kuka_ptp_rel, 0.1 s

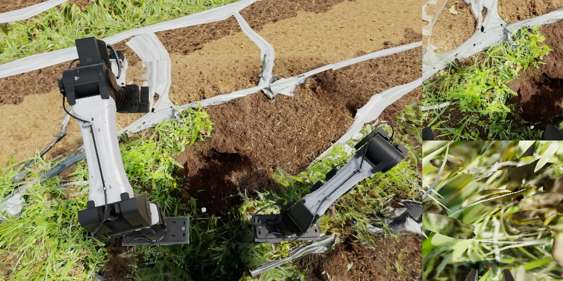R joints -56 136 38 10 0 -6, 140 -417 173, 3 -4 -100, -77 -64 0, 22. L joints 13 77 99 -84 7 11, 276 252 674, 49 -2 -87, -1 -100 1, 95. Camera -162 44 1237, 49 -2 -87, -3 -100 1

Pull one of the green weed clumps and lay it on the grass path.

R: PTP_REL {A1 -0.01, A2 -0.07, A3 0.08, A4 -0.12, A5 0.00, A6 -0.02}
R: GRIP(0.0)
